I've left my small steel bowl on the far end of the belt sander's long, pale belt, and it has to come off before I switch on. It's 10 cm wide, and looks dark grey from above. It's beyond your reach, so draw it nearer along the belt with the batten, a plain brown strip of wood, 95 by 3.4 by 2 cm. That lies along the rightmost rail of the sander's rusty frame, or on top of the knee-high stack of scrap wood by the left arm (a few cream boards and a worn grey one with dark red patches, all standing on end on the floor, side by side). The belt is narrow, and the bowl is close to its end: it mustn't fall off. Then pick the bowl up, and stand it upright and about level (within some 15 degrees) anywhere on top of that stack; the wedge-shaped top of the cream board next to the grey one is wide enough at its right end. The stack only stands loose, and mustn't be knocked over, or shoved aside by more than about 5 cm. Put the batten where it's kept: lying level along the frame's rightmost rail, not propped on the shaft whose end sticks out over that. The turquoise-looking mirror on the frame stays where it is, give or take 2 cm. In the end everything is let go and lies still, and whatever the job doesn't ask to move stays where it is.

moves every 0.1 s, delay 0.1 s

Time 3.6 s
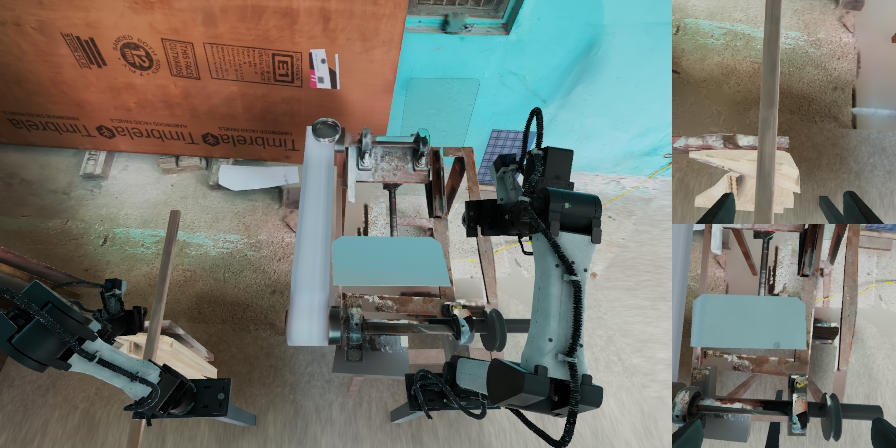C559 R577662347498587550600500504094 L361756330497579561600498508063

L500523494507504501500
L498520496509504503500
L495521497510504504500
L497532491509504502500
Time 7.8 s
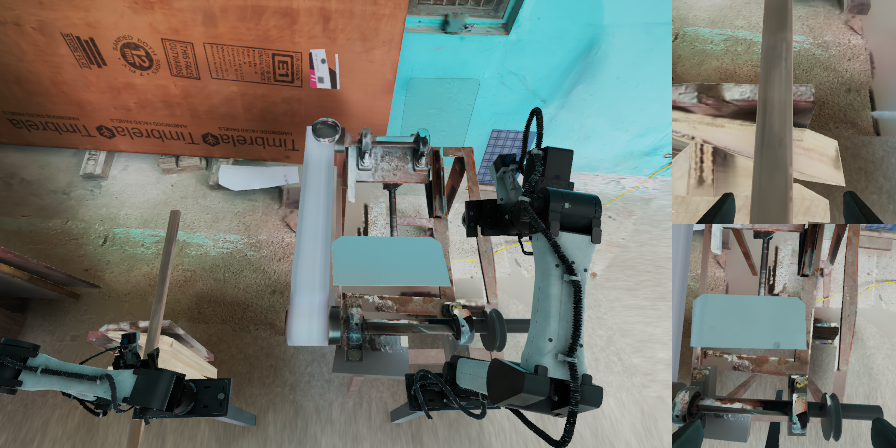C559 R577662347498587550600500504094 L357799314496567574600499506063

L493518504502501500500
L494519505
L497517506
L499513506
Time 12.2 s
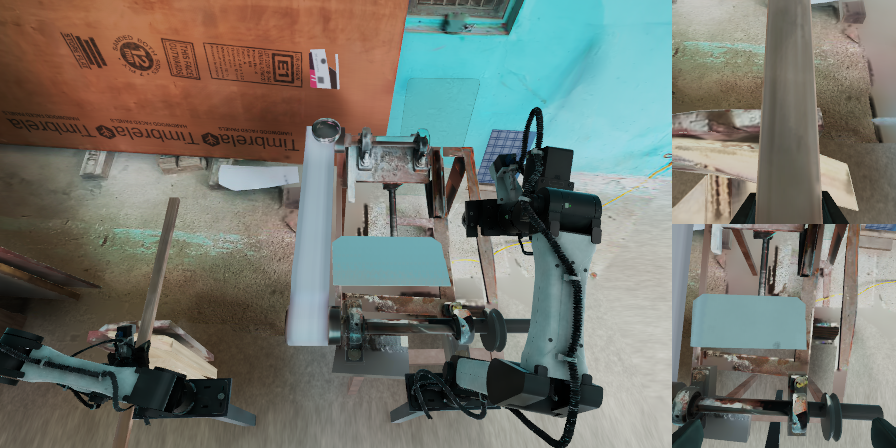C559 R577662347498587550600500504094 L354794320499564577600500501034

L512439520510508495490
R498501500500499500500 L509435522511509496490
R496501500500498500500 L508434523512509497490
R495502501500497500500 L509434522512509497490
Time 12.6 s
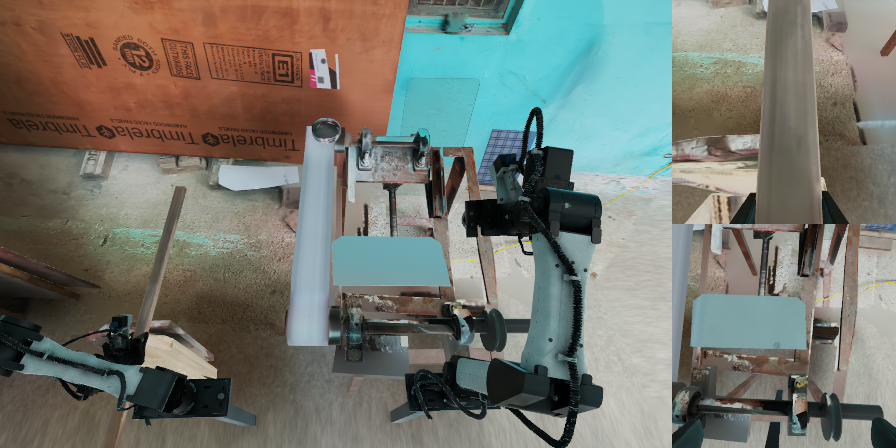C559 R577662347498587550600500504094 L356782323505564577600497496034

R496502501 L510448517511507497490
R491504501501494501464 L512448517511507496490
R486505502501491501464 L513446517510508496490
R481505503502489501482 L512438519510509496490
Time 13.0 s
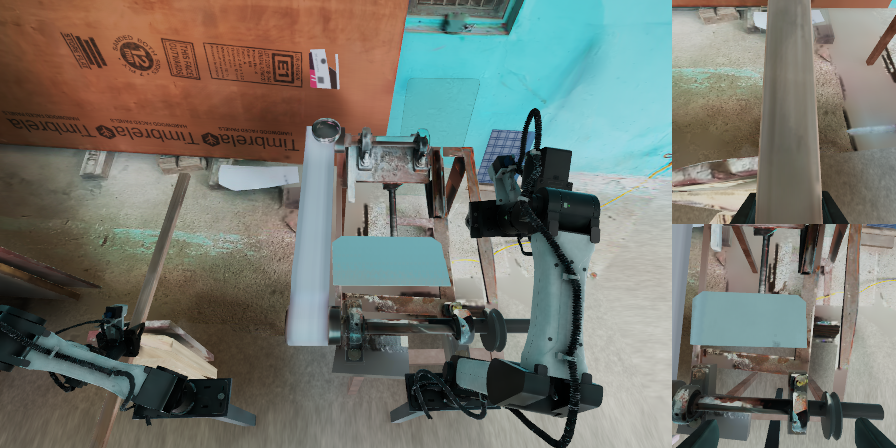C559 R576663347497588548600500505068 L358771327510562578599495490034

R483500504504490501500 L508446517511508498490
R479500504505488502500 L512446517511508498490
R475501504506485502500 L516446517511509497490
R470502504506482503500 L517439520510511498490
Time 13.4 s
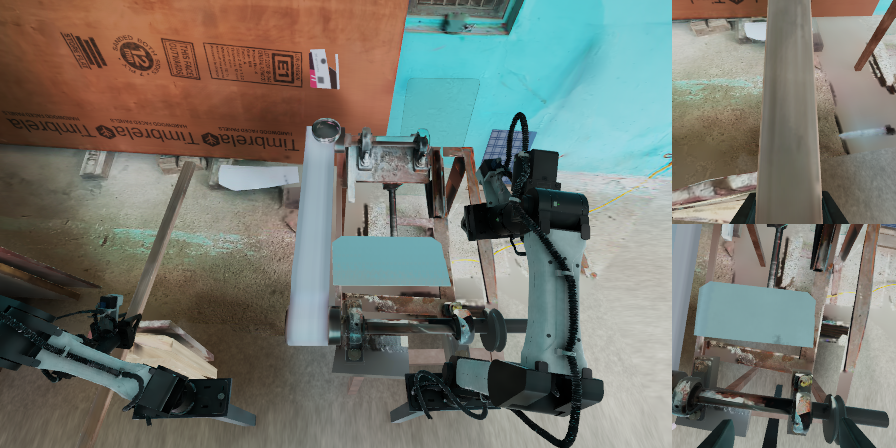C559 R572667348493588546599501514059 L360760330515560578599495485034

R467502504507480503500 L520436522511513498490
R466501505507479503500 L524436523511514498490
R466501504507479503500 L524438523511514498490
R466500504508479504500 L525438524511515499490
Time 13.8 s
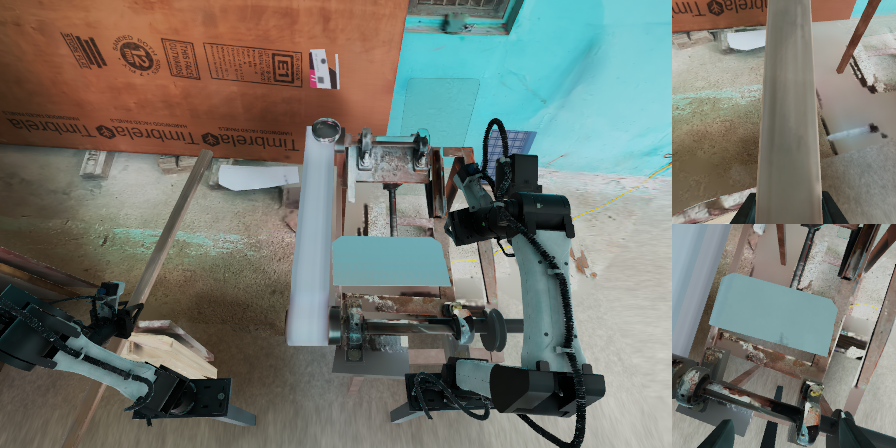C559 R564671348484588545595502530059 L366748335524560576596494474034

R466501504507480504500 L526438524511516499490
R466501504507479504500 L528438524511516499490
R465500504508479504500 L532439524511517498490
R465502504507479505500 L534440524511517498490
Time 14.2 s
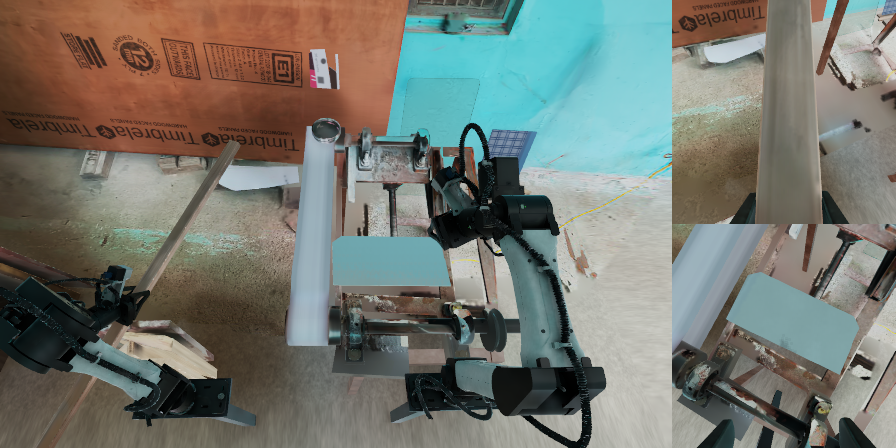C559 R555674349474587543588503547059 L373738341535560572592494461034

R465504504506479505500 L534441523511517498490
R464504505506478505500 L536443522512517498490
R462506505505477505500 L538444522512518498490
R465508506504479505500 L536447520512517498490
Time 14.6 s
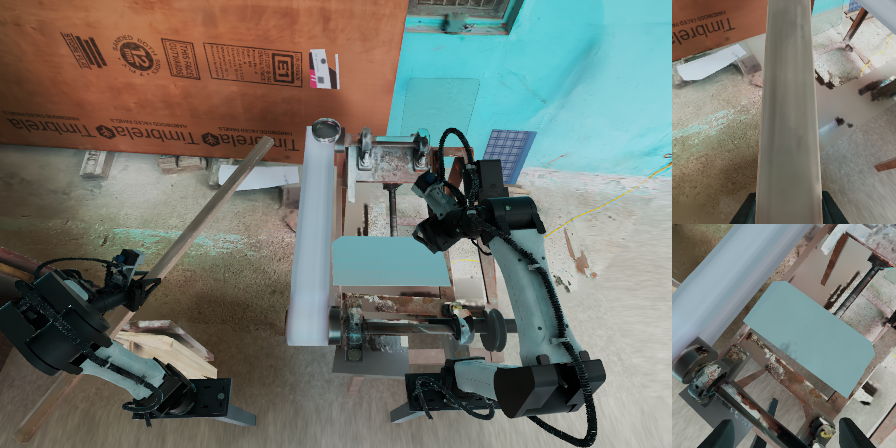C559 R547676350464584540578503563059 L383730346546560566584495446034

R464509505504478505500 L538450520512517498490
R463510505504478505500 L540452520512518498490
R465508504504479505500 L537454518512516497490
R464509504503479505500 L539456518512517497490
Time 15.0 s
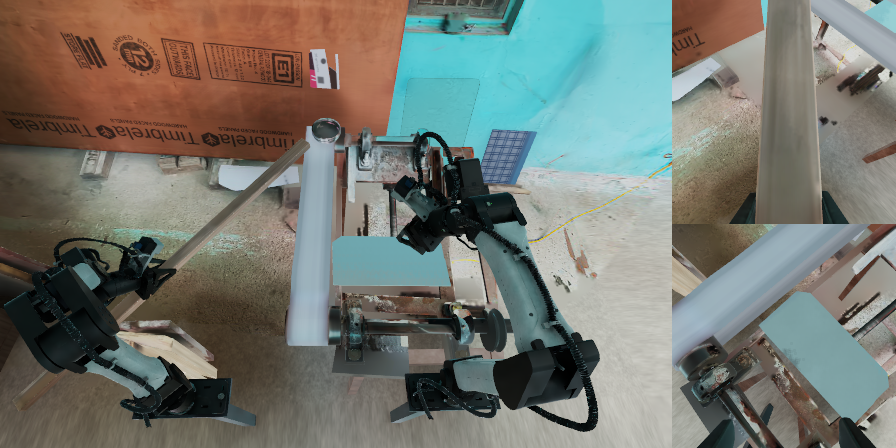C559 R538680351456583534564503576059 L395725351557560557573495432034

R463509504503478505500 L541458516511518497490
R465508503503479505500 L539460515511517496490
R465507502503478505500 L542461515510518496490
R464506502504478506500 L543464513509517495490
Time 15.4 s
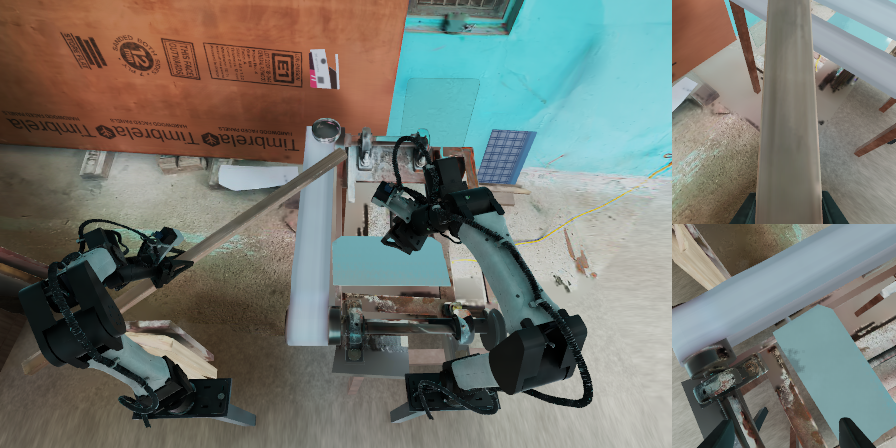C559 R529685352449582525549504587059 L407722356565559547560497420034

R465504502504479506500 L540467512508516495490
R463503503504479506500 L542470511507517494490
R463502504505479507500 L543472510505517494490
R464499505505481507500 L540473509505516495490
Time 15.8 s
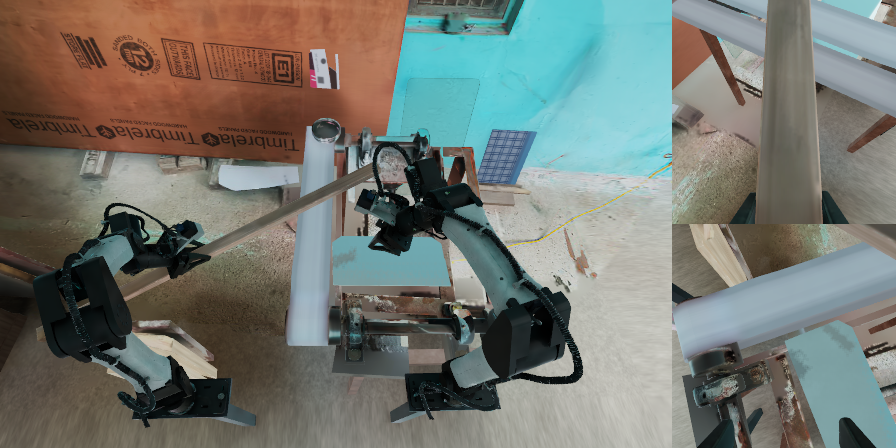C559 R521690353445582515533504594059 L419720359572559536545499411034

R463499505505483507500 L543473506505516496490
R462499506505485507500 L544476504504516496490
R464499506504487507500 L540478504504515497490
R463502507503490506500 L541481503503515498490
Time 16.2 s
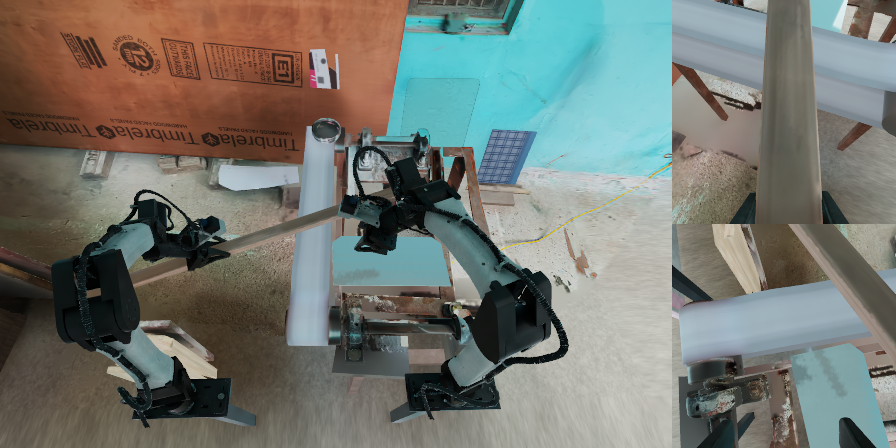C559 R512694354442581508519503598059 L433719360577560523529499404034

R462504508503492506500 L541482502502516499490
R464503507503494506500 L538482502502514500490
R464504508503496506500 L537483501502514500490
R467504509502499505500 L533483500502513499490
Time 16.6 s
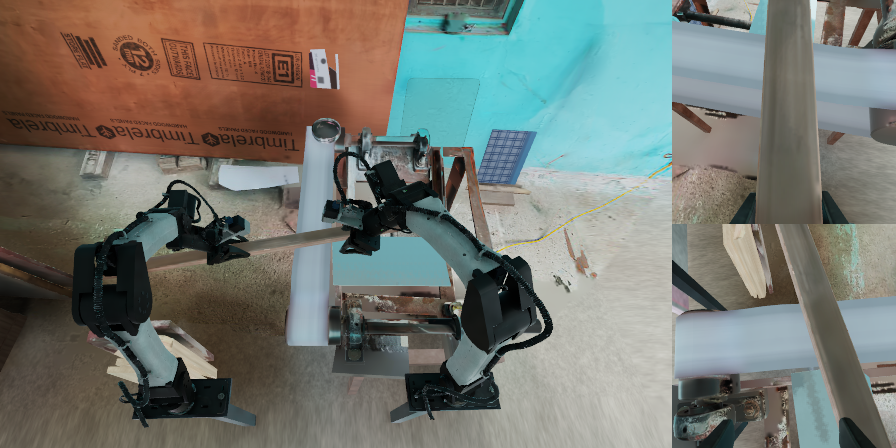C559 R503699355440580505511502599059 L445720361577563510514499401034

R468504509501500504500 L530483501502512499490
R475503508500500504500 L523481502502509498490
R478501509501501503500 L520480501502508497490
R481499509502501503500 L517479501502507497490
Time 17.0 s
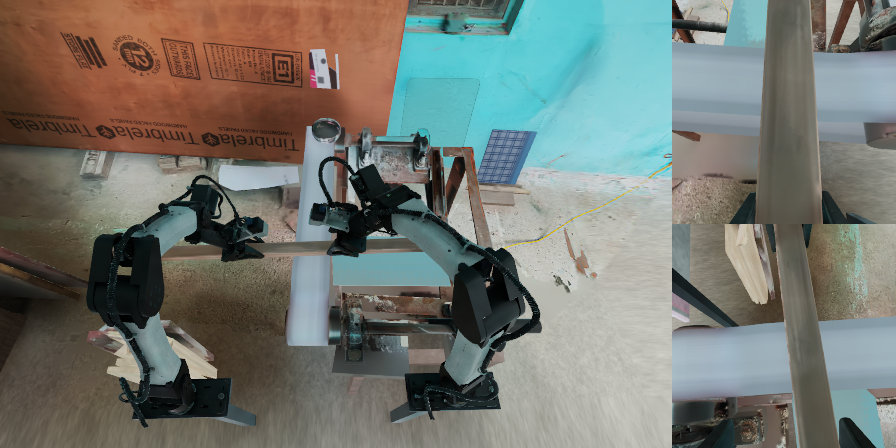C559 R496703355439579504509503600059 L454722361575566500503498400034

R480498508502501503500 L516479501502506497490
R482498508 L516479500502506496490
R484499508 L515479500502506496490
R487497508 L512478501502505495490
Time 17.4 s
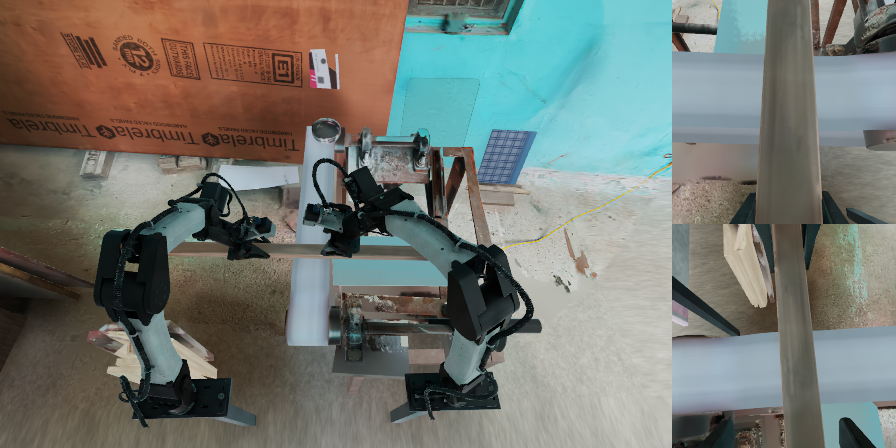C559 R493704356438578504510503600059 L457723361574567497498497400034

R487497507 L511478501502505496490
R486497507 L512478501502505496490
R486498507 L512478501502505496490
R487497506 L511478500502504495490
